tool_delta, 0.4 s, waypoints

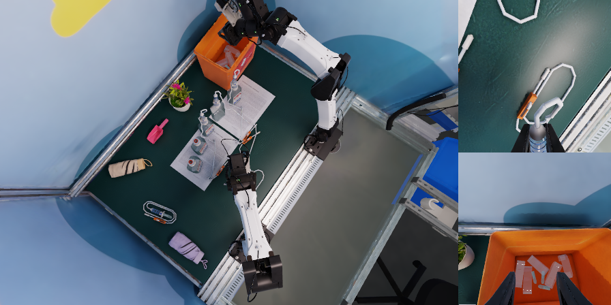R -18 642 595, -64 60 48, 59 -1 80, 40. L 73 846 39, 21 97 13, 98 -20 -6, 17. Camera 941, 0 98 18, 100 0 0

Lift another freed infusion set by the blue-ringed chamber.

R478466470507507498499 L525488455485521470483
